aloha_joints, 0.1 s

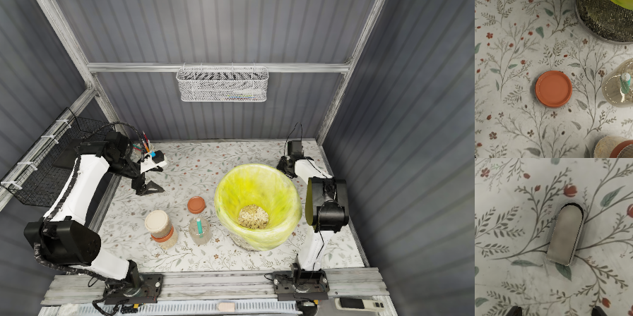R joints -2 107 74 -22 1 27, 473 -320 93, 56 -2 -83, -41 -88 -26, 46. L joints 1 89 93 -82 39 73, 303 210 258, 15 -63 -76, -97 -25 1, 94. Camera -130 -71 883, 65 -1 -76, -2 -100 0
[0.023, 1.558, 1.619, -1.433, 0.678, 1.281, 1.00, -0.038, 1.872, 1.288, -0.387, 0.014, 0.473, 0.49]

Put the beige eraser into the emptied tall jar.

[0.023, 1.558, 1.619, -1.433, 0.678, 1.281, 1.00, -0.038, 1.869, 1.284, -0.335, 0.026, 0.478, 0.50]
